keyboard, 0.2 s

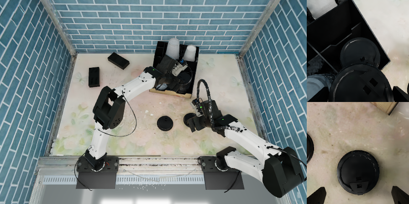R 239 876 362, -22 87 44, 89 0 46, 94. L 134 788 556, 54 73 42, 62 -1 -78, 88. Camera 936, 1 88 47, 100 -1 0

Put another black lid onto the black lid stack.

R> a9 f4 w18 i3 q2 j1 L> d10 f7 w8 k2 j1 x2
